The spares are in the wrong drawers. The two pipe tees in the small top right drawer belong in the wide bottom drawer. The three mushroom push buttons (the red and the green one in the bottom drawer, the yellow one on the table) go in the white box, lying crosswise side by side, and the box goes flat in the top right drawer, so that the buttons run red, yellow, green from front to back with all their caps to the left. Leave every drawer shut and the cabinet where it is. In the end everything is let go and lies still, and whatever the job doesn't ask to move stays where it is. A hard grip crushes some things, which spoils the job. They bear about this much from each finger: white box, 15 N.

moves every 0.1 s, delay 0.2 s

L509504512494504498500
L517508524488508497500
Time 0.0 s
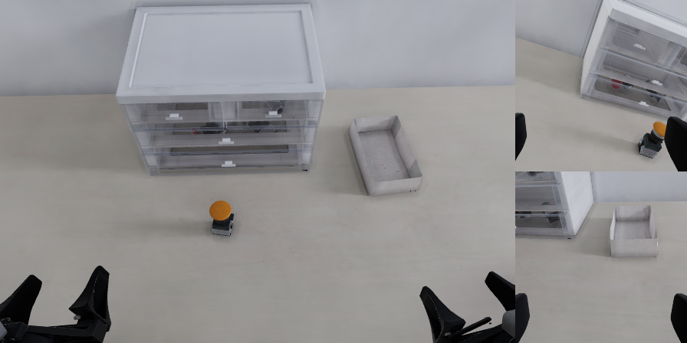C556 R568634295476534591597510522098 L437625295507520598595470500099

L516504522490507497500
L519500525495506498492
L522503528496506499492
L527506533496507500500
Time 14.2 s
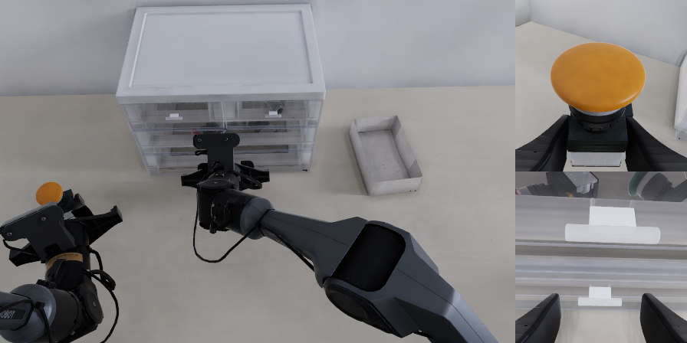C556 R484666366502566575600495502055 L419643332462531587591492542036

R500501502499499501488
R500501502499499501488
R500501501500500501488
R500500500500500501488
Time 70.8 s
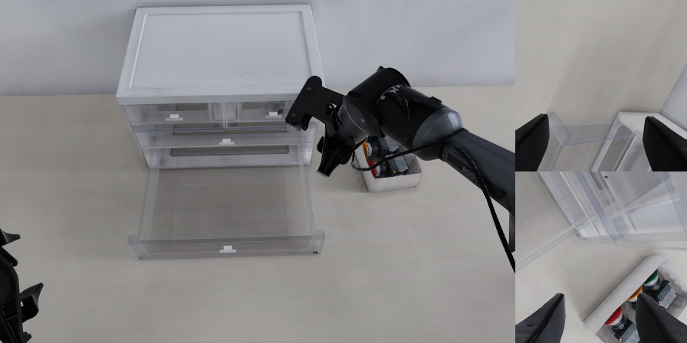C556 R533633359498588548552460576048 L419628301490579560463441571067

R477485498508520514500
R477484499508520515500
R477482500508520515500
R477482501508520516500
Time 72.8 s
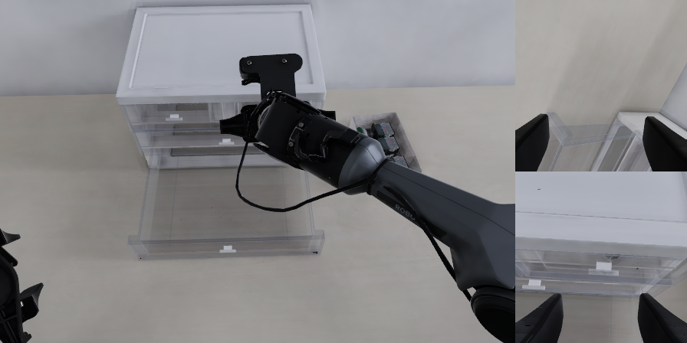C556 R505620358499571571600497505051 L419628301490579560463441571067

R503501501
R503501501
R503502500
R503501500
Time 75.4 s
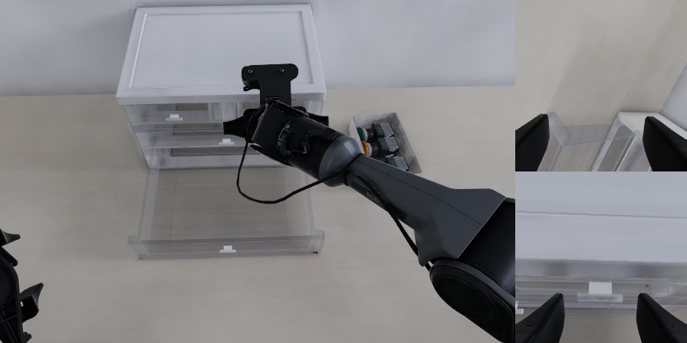C556 R506631367502571570600495503049 L419628301490579560463441571067

R500498502500499501488
R499499501500500501488
R499500500500500501488
R500500500500500500488
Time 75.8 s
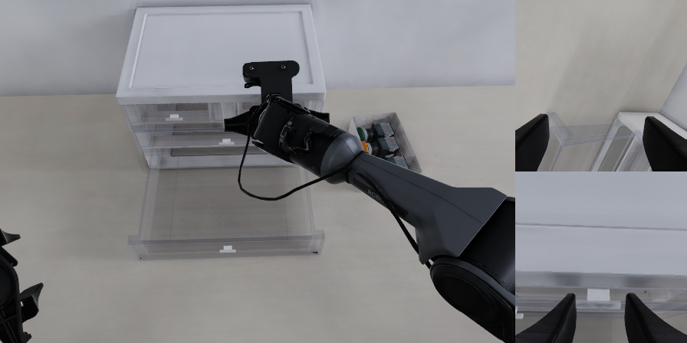C556 R506631368501571571600496503031 L419628301490579560463441571067

R500500500500500500494
R500500500500500500494
R500500500500500500494
R500500500500500500504
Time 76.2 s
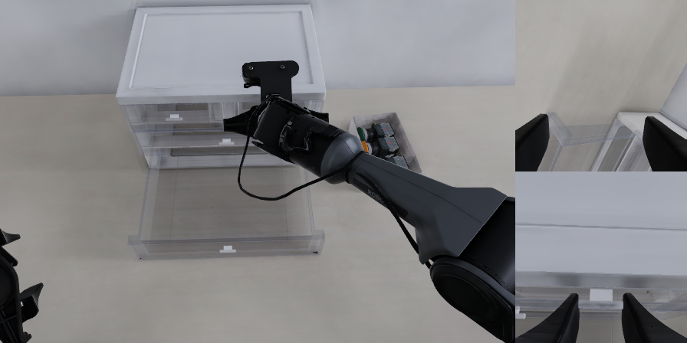C556 R506631368500571571600496503028 L419628301490579560463441571067

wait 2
R500500490501500500500
R500500480502500500500
R501501466504500500500
R502501457505501500500
R502500465504501499500
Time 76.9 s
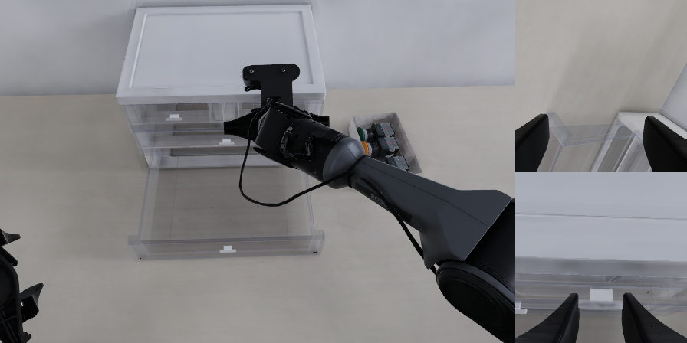C556 R506631365500570572600497504028 L419628301490579560463441571067

R503500464504501499500
R502500460504500499500
R502499463504500499500
R502499462505500499500
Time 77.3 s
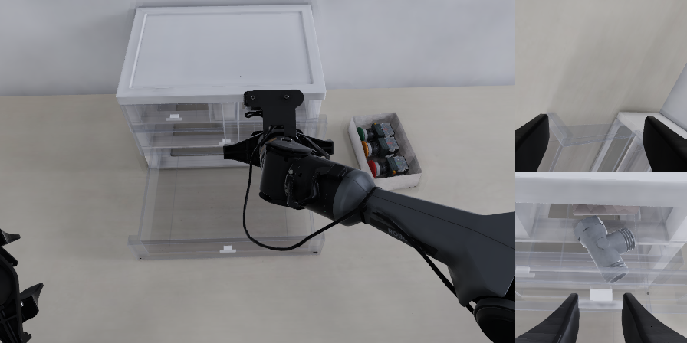C556 R506631356500567575600497503028 L419628301490579560463441571067

R502499458505500499500
R502499463505500499500
R502498462505500498500
R501498463505500498500
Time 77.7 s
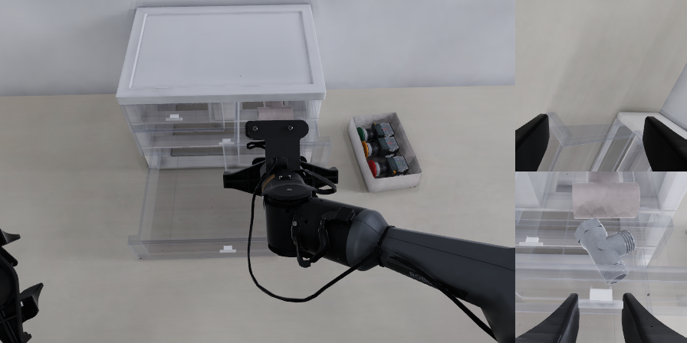C556 R507631344499563577600498503028 L419628301490579560463441571067

R502498463505500498500
R502498474504500498500
R502498479503499498500
R502497481503499498500
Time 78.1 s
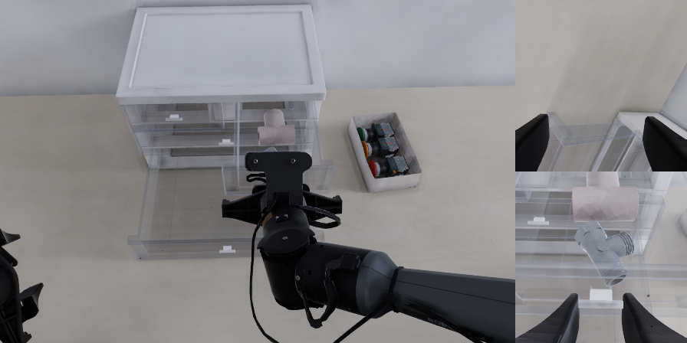C556 R507631332499560580600498502028 L419628301490579560463441571067

R503497480503499498500
R503497482503499498500
R503497485503499498500
R503497487503499498500
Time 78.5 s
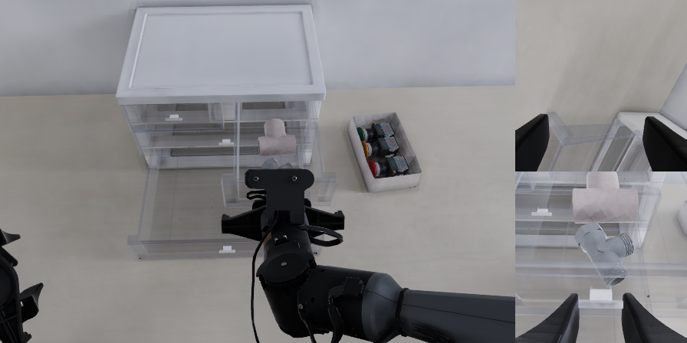C556 R507631327499559581600498502028 L419628301490579560463441571067

R503497487504499498500
R502497487504499498500
R503497488503499498500
R503497491503499498500
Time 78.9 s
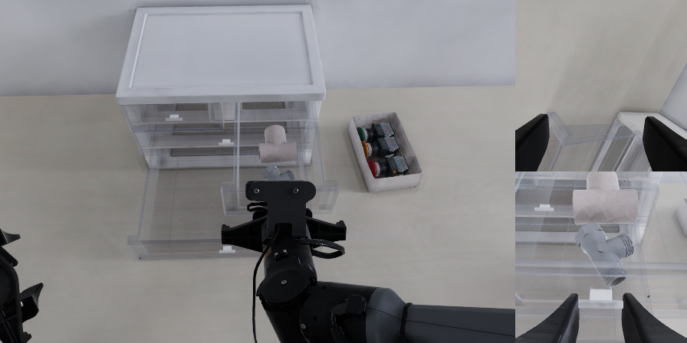C556 R507631323499557582600499502028 L419628301490579560462441571067

R502497494502499498500
R503497496502499498500
R503497496502499498500
R502497496502499498500
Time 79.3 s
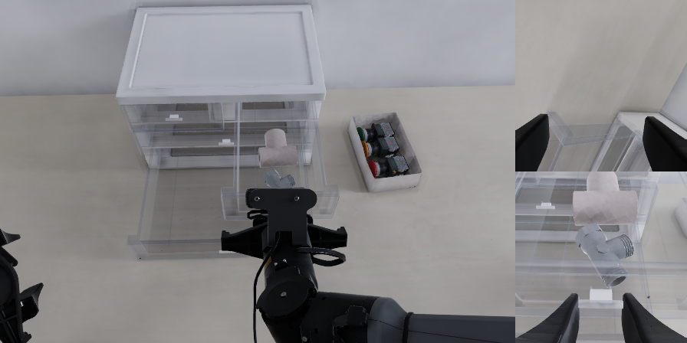C556 R507631322499556583600499502028 L419628301490579560462441571067

R503497496502499498500
R503497497
R502497499
R502497500
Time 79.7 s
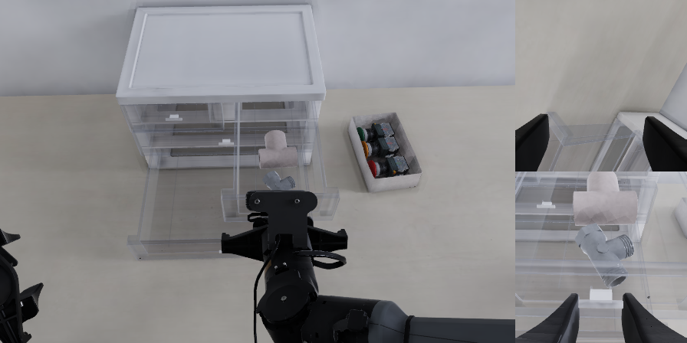C556 R507631321499556583600499502028 L419628301490579560462441571067

R502497501
R502498501
R501498501
R501498501
R501498501
R501498501
R501498501
R501498501
R501498501
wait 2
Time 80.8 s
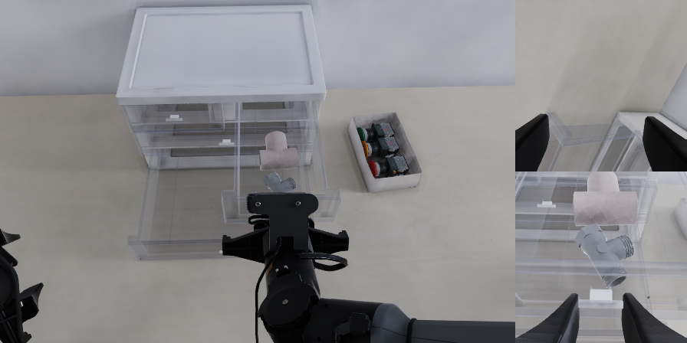C556 R507631320499556583600498503028 L419628301490579560462441571067

R500499501500500499516
R500499501500500499516
R499500501500502503510
R497505499498503507500
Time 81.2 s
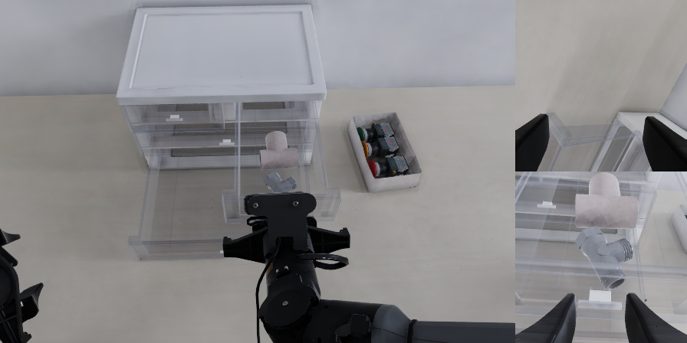C556 R508629320499554584600492506038 L419628301490579560462441571067

R497505499497503507500
R497505499498502505500
R497495488498498504500
R498486477498495503500
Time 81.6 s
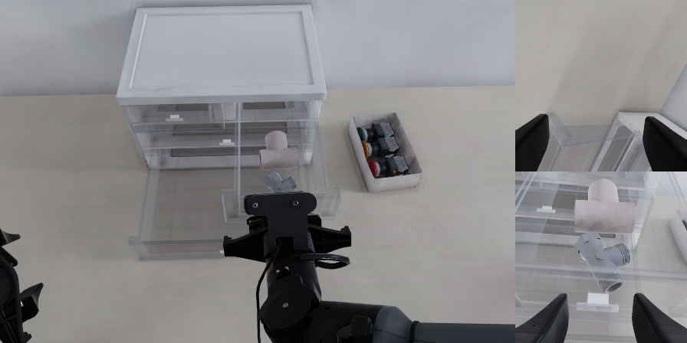C556 R508629320500553585600493505043 L419628301490579560462441571067

R499477479498487501500
R500473485499480498500
R500473506496480497500
R499474522492483498500
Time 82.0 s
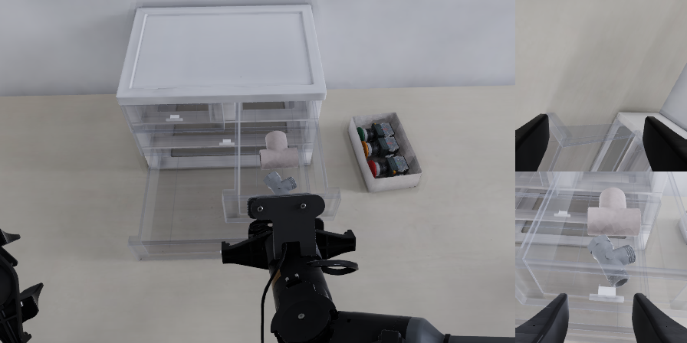C556 R507622316491554584599499512043 L419628301490579560462441571067

R498483535489491499500
R496490539487497500500
R495497539486501500500
R494505528489500499500
